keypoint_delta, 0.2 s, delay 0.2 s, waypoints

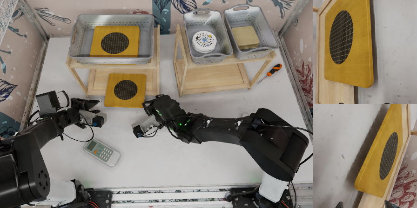R -38 751 349, -58 57 58, -40 -82 41, 39. L -234 752 353, 58 57 59, -8 76 -65, 37. Camera 808, 0 90 44, 100 0 0

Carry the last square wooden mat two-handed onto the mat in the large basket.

R489520507499501502496492504 L511521511493504503501494503
